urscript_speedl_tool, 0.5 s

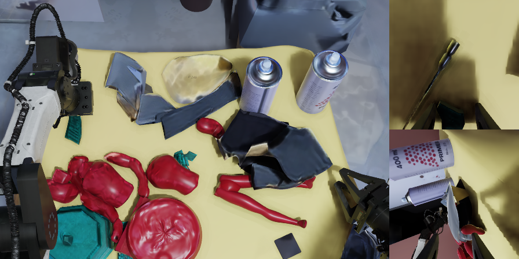R 290 894 244, -55 29 78, 0 94 -34, 40. L -259 939 431, -2 95 32, 100 0 6, 47. Camera 953, 0 93 37, 100 0 0

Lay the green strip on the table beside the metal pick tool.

speedl(in_tool([0.000, 0.000, 0.000, 0.00, 0.00, 0.00]), a=5) # right
rq_move(146) # right
speedl(in_tool([0.000, -0.001, 0.001, 0.00, 0.00, 0.00]), a=5) # left
rq_move(124) # left
